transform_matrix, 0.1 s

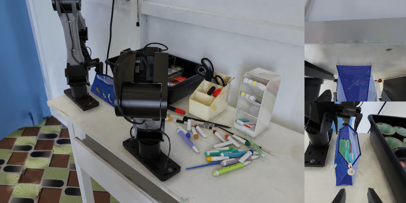R 108 24 125, 12 91 -40, 99 -6 16, 31. L 93 274 43, 2 -66 -75, 100 4 -1, 67. Camera -363 -685 530, 55 67 -50, 77 -63 0
right matrix: -0.119 0.985 0.122 0.108 0.413 -0.063 0.909 0.024 0.903 0.159 -0.400 0.125; gripper: 0.031
left matrix: -0.034 0.999 0.017 0.093 0.749 0.036 -0.661 0.274 -0.662 -0.009 -0.750 0.043; gripper: 0.067

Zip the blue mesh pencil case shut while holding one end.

right matrix: -0.127 0.989 0.080 0.102 0.381 -0.026 0.924 0.028 0.916 0.148 -0.373 0.128; gripper: 0.032
left matrix: -0.046 0.998 0.030 0.094 0.740 0.055 -0.670 0.269 -0.671 -0.009 -0.742 0.045; gripper: 0.068
